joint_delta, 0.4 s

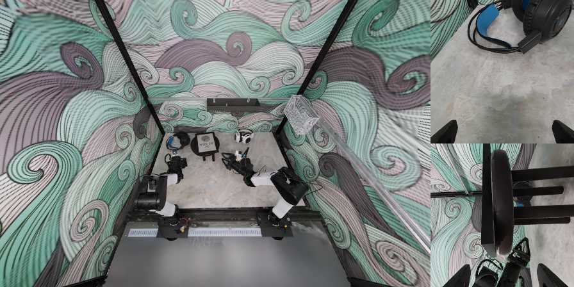R joints 38 99 36 59 -10 90, 350 2 172, 67 74 -7, -6 -4 -100, 61. L joints 1 88 28 28 -17 -5, 383 353 75, 81 29 -50, 29 -95 -8, 88. Camera -121 57 878, 64 0 -76, 0 -100 0

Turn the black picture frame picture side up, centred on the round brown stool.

R497480494512497500501
